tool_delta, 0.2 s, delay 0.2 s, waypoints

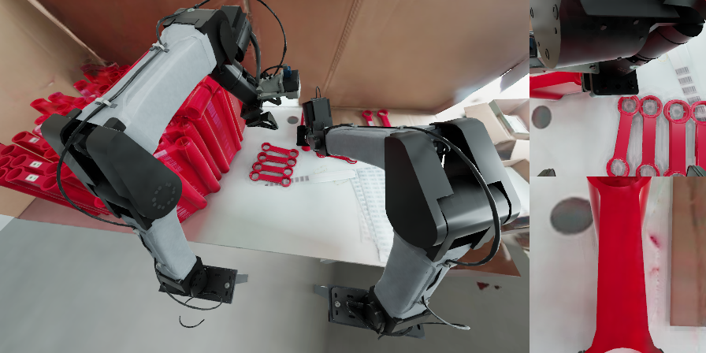R 125 492 454, 3 69 73, 100 2 -6, 35. L 4 320 374, 59 80 11, -16 25 -95, 74. Camera 551, -7 87 50, 100 8 0

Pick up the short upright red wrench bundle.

R541502452500500499465 L500500502499500500501
